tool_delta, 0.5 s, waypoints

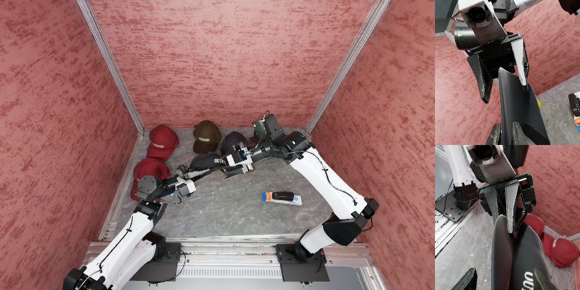R 34 510 327, -88 46 -14, -36 -44 82, 48. L -29 531 311, 94 -20 27, 33 69 -65, 10. Camera 890, 1 77 63, 100 -1 0

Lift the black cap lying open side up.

R503506507497500497452 L500499500500500500490
